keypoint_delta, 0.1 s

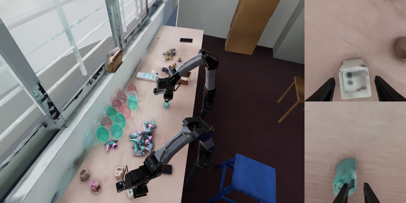R 112 883 857, -11 99 12, 14 -10 99, 26. L -99 890 229, -45 88 -14, -31 -1 95, 67. Camera 949, 0 73 69, 100 0 0

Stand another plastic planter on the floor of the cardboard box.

R496507500504502496505501505 L495501501498501502501499493
